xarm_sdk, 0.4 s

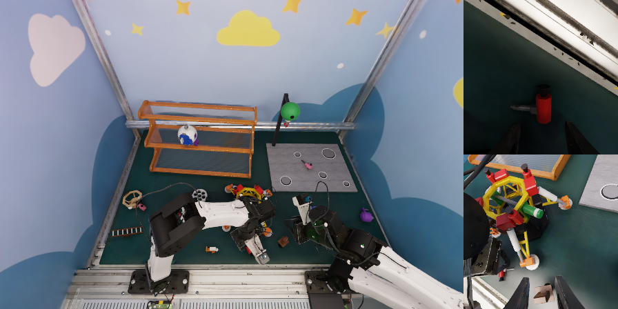R 165 -149 151, 58 45 -68, 41 -88 -23, 26. L 125 -4 28, -13 -9 -99, -53 85 -1, 48. Camera -138 74 882, 64 -2 -77, 0 -100 2
right.set_servo_cartesian([164.6, -149.3, 150.9, -161.1, -44.0, 11.4])
right.set_gripper_position(239)
left.set_servo_cartesian([125.1, -3.7, 27.7, -179.3, -8.9, -148.2])
left.set_gripper_position(438)

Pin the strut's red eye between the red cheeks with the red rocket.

right.set_servo_cartesian([164.6, -149.3, 150.7, -161.2, -43.9, 11.5])
right.set_gripper_position(241)
left.set_servo_cartesian([123.3, -3.3, 18.0, -180.3, -8.8, -148.1])
left.set_gripper_position(448)
